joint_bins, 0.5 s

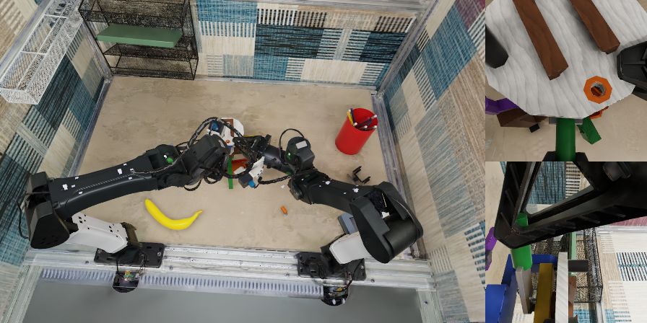R joints 35 81 32 50 -33 -90, 280 -1 237, 39 92 0, 0 0 100, 7. L joints -60 74 64 -42 -27 -31, 240 55 214, 66 -24 -72, -33 -94 1, 11. Camera -184 -28 946, 49 1 -87, 6 -100 2

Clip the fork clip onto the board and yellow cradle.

128 128 128 128 128 128 0 130 129 128 129 129 129 0
